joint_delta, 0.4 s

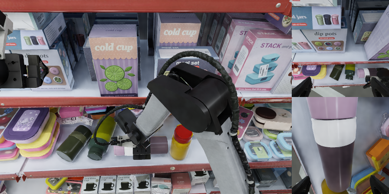R joints 43 127 57 -2 21 -50, 329 -6 113, 46 -6 -89, 89 0 46, 93. L joints 18 51 64 -49 16 11, 269 271 514, 83 -1 -55, -2 -100 0, 93. Camera -86 3 757, 73 -3 -68, -3 -100 1

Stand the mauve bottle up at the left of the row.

R503517506491514498501
